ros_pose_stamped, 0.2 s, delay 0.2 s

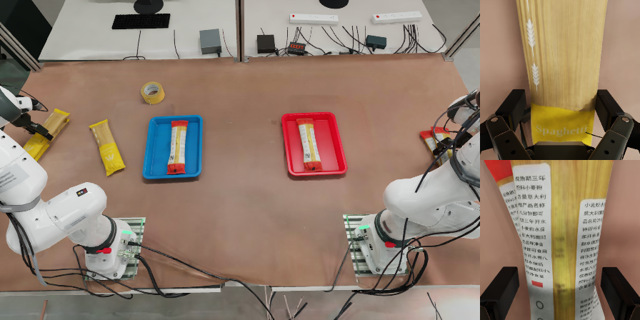R 324 -904 40, 0 0 -100, -13 -99 0, 82. L 484 962 38, 0 0 -100, -37 -93 0, 82. Camera -184 5 1073, 44 1 -90, -2 -100 -2
right_pose: {position: {x: 0.3242, y: -0.9044, z: 0.0405}, orientation: {x: 0.998, y: -0.066, z: -0.001, w: 0.000}}
right_gripper: {position: 0.0823}
left_pose: {position: {x: 0.4844, y: 0.9618, z: 0.0382}, orientation: {x: 0.983, y: -0.186, z: 0.002, w: 0.000}}
left_gripper: {position: 0.0817}

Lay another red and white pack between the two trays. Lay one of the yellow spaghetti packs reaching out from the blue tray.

right_pose: {position: {x: 0.3238, y: -0.9044, z: 0.0417}, orientation: {x: 0.998, y: -0.066, z: -0.001, w: 0.000}}
right_gripper: {position: 0.0243}
left_pose: {position: {x: 0.4842, y: 0.9611, z: 0.0401}, orientation: {x: 0.983, y: -0.186, z: 0.001, w: 0.002}}
left_gripper: {position: 0.0274}
